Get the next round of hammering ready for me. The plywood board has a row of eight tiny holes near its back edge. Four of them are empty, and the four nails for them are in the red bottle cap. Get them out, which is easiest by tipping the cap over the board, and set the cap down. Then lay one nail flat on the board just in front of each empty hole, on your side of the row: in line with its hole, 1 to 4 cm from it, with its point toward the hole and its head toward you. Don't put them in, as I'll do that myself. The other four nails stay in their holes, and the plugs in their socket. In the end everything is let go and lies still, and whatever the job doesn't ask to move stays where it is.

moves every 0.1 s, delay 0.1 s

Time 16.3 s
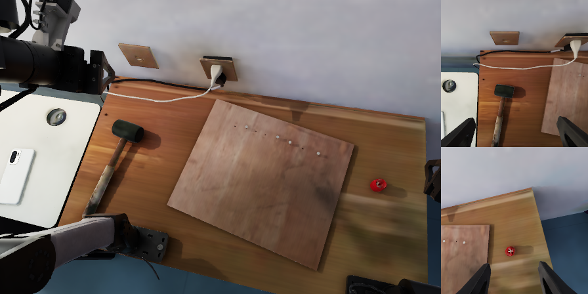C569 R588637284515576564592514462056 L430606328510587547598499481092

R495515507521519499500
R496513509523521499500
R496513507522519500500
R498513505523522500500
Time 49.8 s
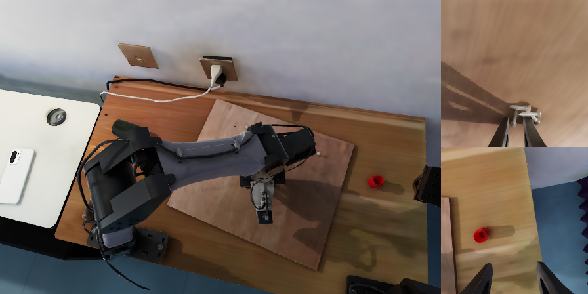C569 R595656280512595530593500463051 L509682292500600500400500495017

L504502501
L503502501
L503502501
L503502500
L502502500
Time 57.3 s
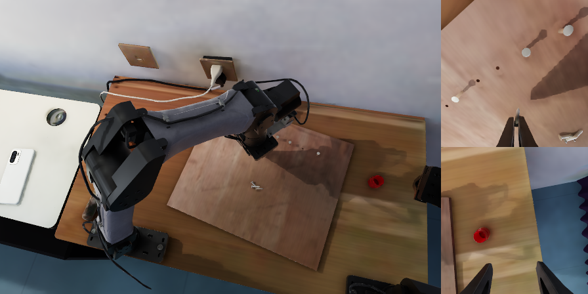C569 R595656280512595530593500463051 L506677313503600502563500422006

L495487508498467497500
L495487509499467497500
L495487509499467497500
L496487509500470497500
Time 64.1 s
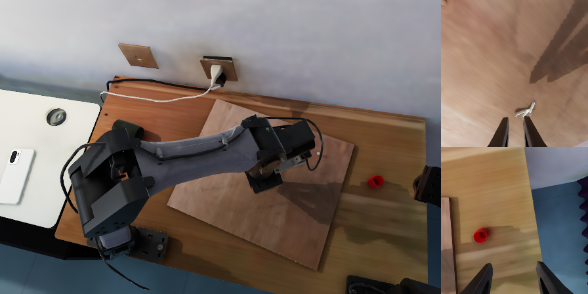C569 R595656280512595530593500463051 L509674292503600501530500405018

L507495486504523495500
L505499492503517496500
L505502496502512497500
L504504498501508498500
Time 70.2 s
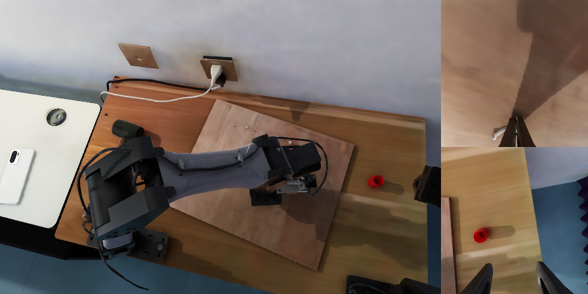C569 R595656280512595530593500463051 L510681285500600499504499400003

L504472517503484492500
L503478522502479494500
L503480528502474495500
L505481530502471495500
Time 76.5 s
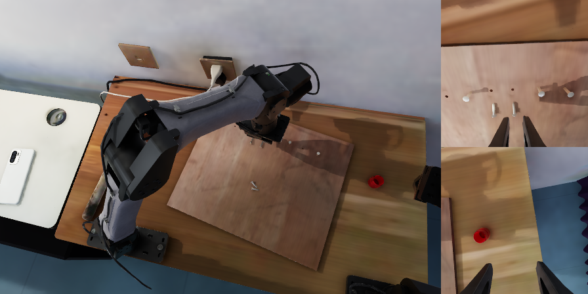C569 R595656281512595530593500463051 L513674319505600503590496457017

L493492485501529500500
L493490484502531500500
L495488485502533499500
L496487485503533498500
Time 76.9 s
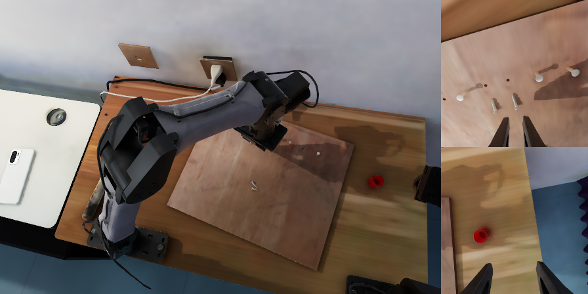C569 R595656281512595530593500463051 L511675315502600501578499437017

L495488486503533498500
L495489486503533498500
L497489487503533497500
L498489488504534497500
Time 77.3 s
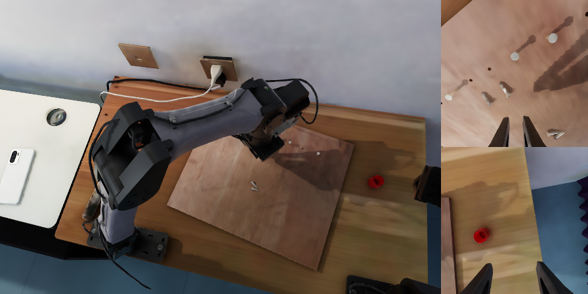C569 R595656281512595530593500463051 L508675310500600500554499416017

L499490488504534497500
L499490489504533496500
L499490489504533496500
L499490490504533495500
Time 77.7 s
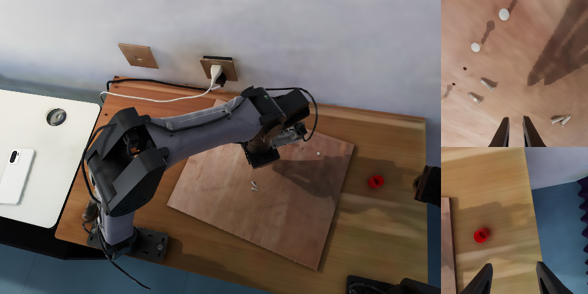C569 R595656281512595530593500463051 L507675306499600500531500405017

L500490490505533495500
L500490489505533495500
L500491489504533495500
L500491489504533495500
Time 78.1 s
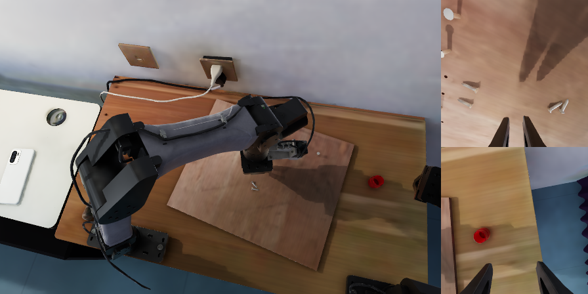C569 R595656281512595530593500463051 L506675302500600501503501400017

L500492489504533495500
L500492489504534495500
L500492488504534494500
L500492489504533494500
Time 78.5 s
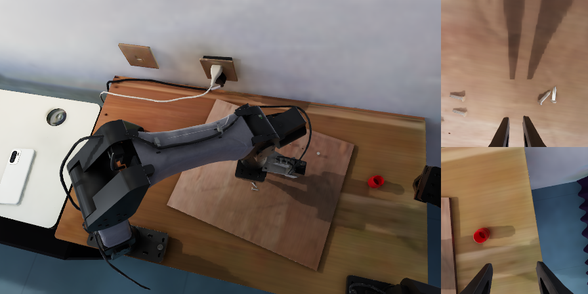C569 R595656281512595530593500463051 L504675298501600502471502404017

L500492488504533494500
L501492489504533494500
L501492488503532494500
L500493490503529494500
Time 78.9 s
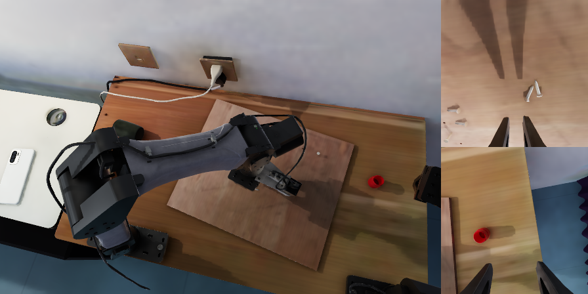C569 R595656281512595530593500463051 L503675294502600503448504415017

L501493491503526494500
L501497493501520496500
L502501495501516497500
L502502496500511498500
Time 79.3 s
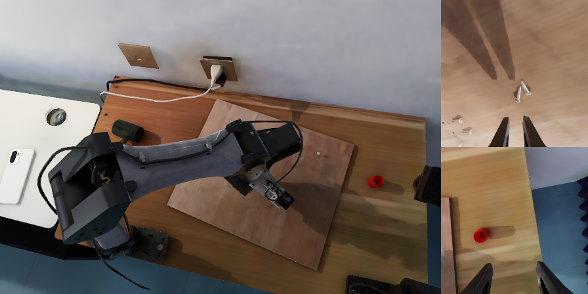C569 R595656281512595530593500463051 L503675292504600504432505427017

L501505496500508498500
L501508496499506500500
L500511497498505501500
L499514497498505502500
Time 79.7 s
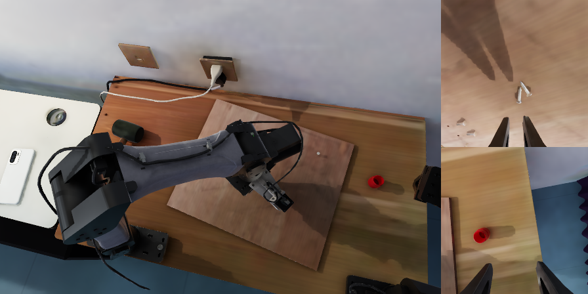C569 R595656281512595530593500463051 L503676292503600504428505430017

L500510497498504501500
L502505497499504499500
L503502498499504498500
L503502498499504498500
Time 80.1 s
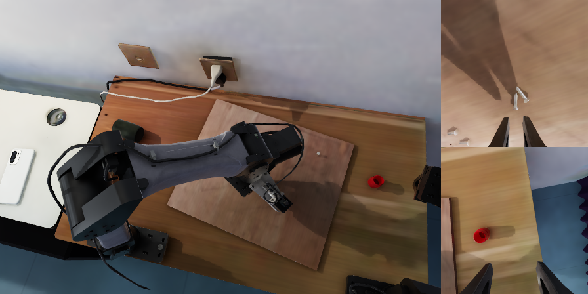C569 R595656281512595530593500463051 L502678292501600502428502431017

L503502498499504498500
L503502498499504498500
L502502498499503498500
L501502497
L500502497
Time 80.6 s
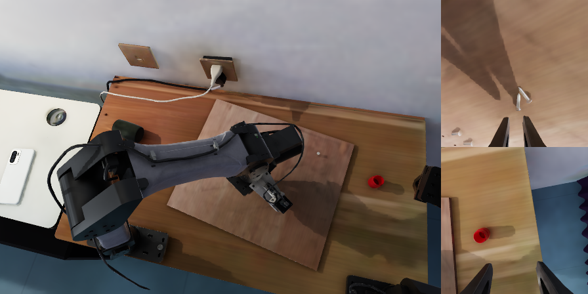C569 R595656281512595530593500463051 L503678292503600503426504433017

L498502496
L498501497
L498500498
hold
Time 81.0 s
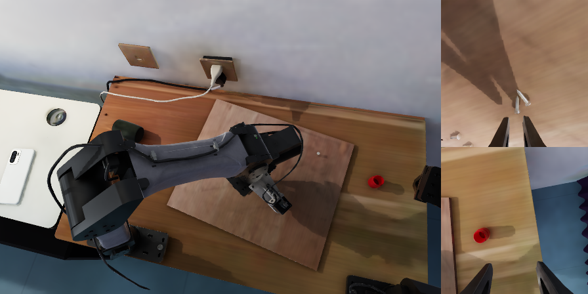C569 R595656281512595530593500463051 L503679292503600502425503433017

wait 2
L499503500
L499506500500500502500
L499510500499500503500
L500513500499500504500
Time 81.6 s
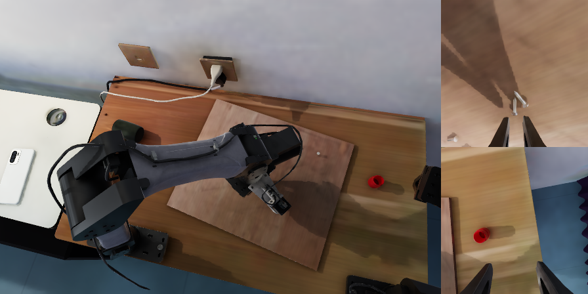C569 R595656281512595530593500463051 L503679291502600501425502433017

L501512500499500504500
L502507501
L504503502500500501495
L504503502500500501495
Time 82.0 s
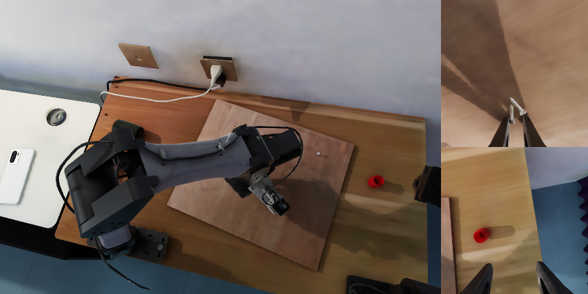C569 R595656281512595530593500463051 L502682291499600500425499433016

L504503502500500500492
L505503503501500500493
L505503503501500500495
L505503503501500500495
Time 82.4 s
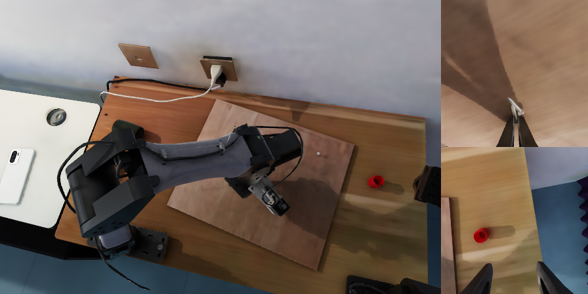C569 R595656281512595530593500463051 L502682291498600499425498433006

L503503502501500500495
L502503502501500499495
L501497502501499498505
L501492501502499497500
L501483502503499494500
L502473502505498491500
L504469502505495491500
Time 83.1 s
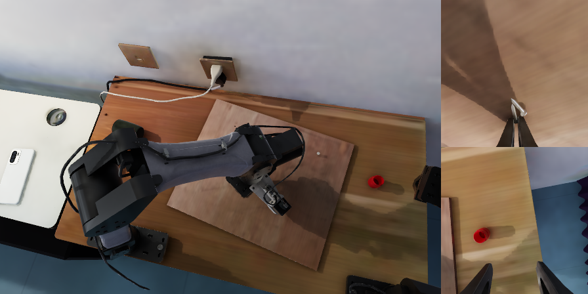C569 R595656281512595530593500463051 L503681291500600500425500433006

L504468502504492492500
L505475503503485495500
L506481505502480497500
L510481507502475498500
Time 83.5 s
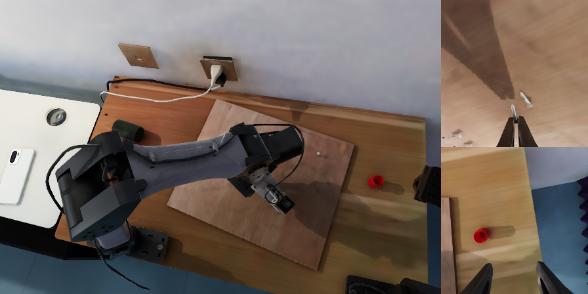C569 R595656281512595530593500463051 L505678291505600502429505429006

L511484507501472499500
L508489506500470501500
L504493505499468503500
L503493505498468504500
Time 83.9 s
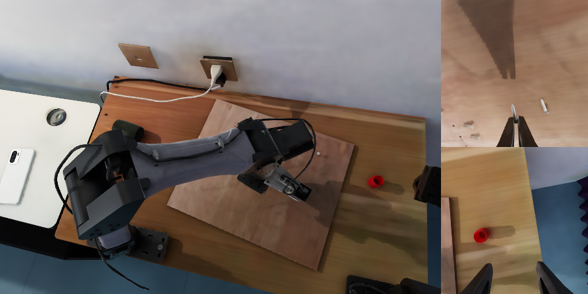C569 R595656281512595530593500463051 L511675293508600503451507413006

L504491506499467504500
L504491506499467503500
L503491505499467503500
L503492505498468503500
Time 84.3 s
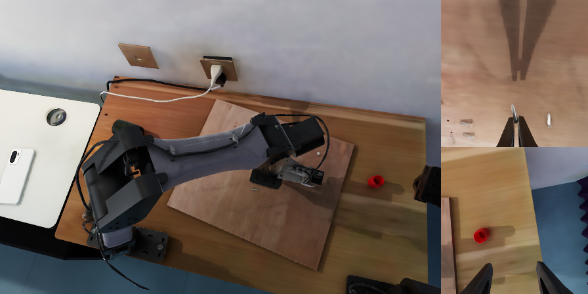C569 R595656281512595530593500463051 L515675295507600503473505404006

L504491505499468503500
L504491505499467503500
L504491505498467503500
L504491505498467503500
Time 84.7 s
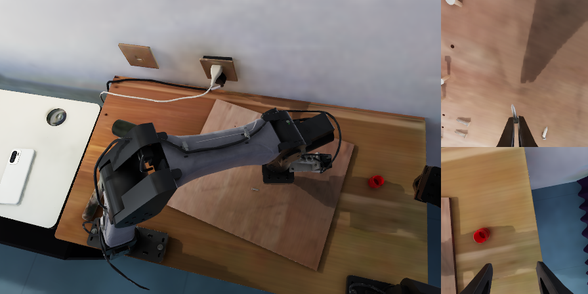C569 R595656281512595530593500463051 L520675297505600502501502400006

L504492505498467503500
L503492505498467502500
L503492505498467502500
L504491504498468502500
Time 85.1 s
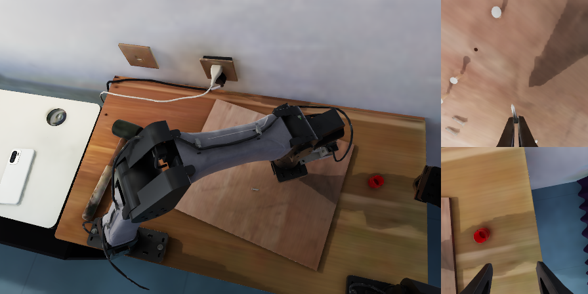C569 R595656281512595530593500463051 L524676299505600502532500405006

L505491505498468502500
L505491504498468502500
L504492504498467502500
L504492504498467502500
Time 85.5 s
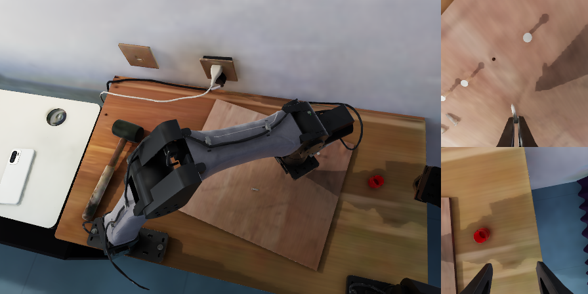C569 R595656281512595530593500463051 L529676301505600502556499417006

L504492504498467501500
L504491504498467501500
L504491504498467501500
L504491504498470501500
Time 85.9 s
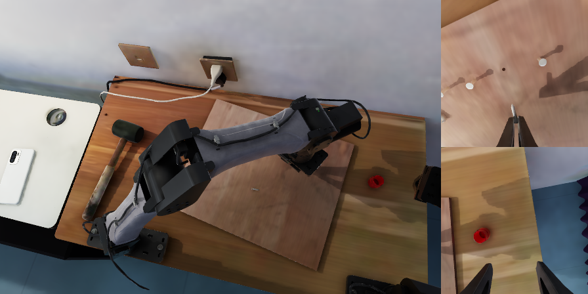C569 R595656281512595530593500463051 L533676302506600502575497433006

L502492503498472501500
L499494501498477502500
L497496501498481503500
L495500500498487504500
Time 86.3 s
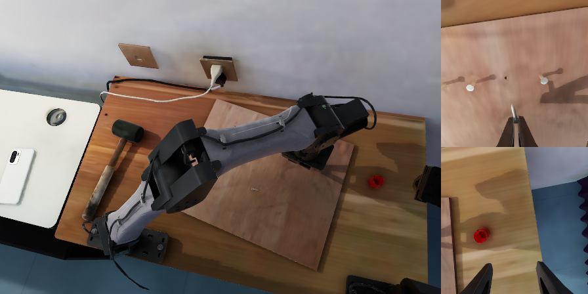C569 R595656281512595530593500463051 L536676304507600502588495452006

L494502500498491504500
L492502499498494504500
L493501499498495504500
L493497499499496503500
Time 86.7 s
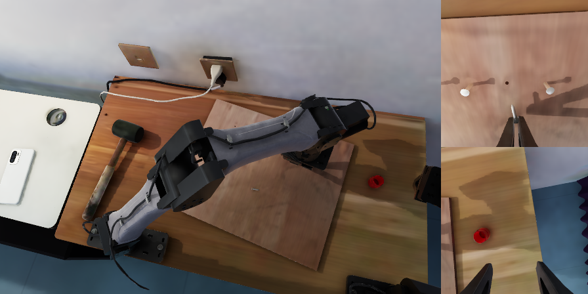C569 R595656281512595530593500463051 L536679304504600500590496458006

L494497500499496503500
L493498500499496503500
L494499500499496503500
L494497500499496503500
